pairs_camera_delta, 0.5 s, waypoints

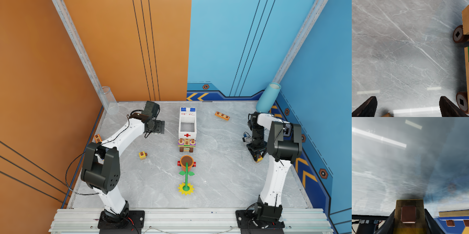R 453 227 919, 17 92 34, 94 -26 23, 31. L -121 61 916, 5 17 98, 100 4 -6, 85. Camera 871, -1 -65 -76

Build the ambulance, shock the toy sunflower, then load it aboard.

R: position x=+1 y=-16 z=-15 rotation rx=+2.0 ry=+1.2 rz=-0.8 grip=-31 | L: position x=+0 y=+0 z=+0 grip=-1
